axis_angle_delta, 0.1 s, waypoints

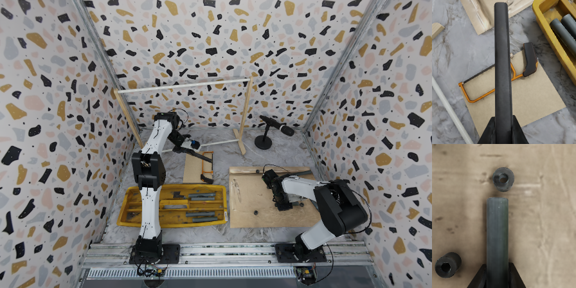R 211 -296 16, 3 -42 -91, -100 -6 -1, 19. L 427 171 157, -9 -55 -83, -88 44 -19, 14. Camera -125 66 894, 64 -2 -77, -1 -100 1

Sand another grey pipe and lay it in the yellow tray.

right position: -0.2 0.0 0.0; rotation: -0.05 0.97 -0.22 0.7; gripper: 0.1
left position: 0.1 0.0 -0.1; rotation: 0.05 -0.15 -0.99 0.6; gripper: 0.0
